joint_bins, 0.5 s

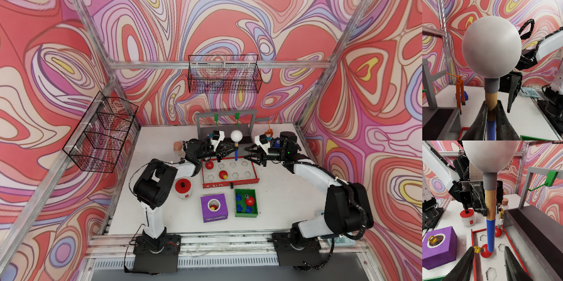R joints 8 84 52 3 -67 -27, 325 -101 236, 20 96 -20, 98 -21 -2, 39. L joints -30 108 58 68 56 -16, 337 -45 271, 6 -99 16, -100 -5 4, 13. Camera -140 69 891, 64 -1 -77, -2 -100 -1

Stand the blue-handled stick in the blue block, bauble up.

127 129 129 131 127 129 108 127 128 128 127 127 130 0
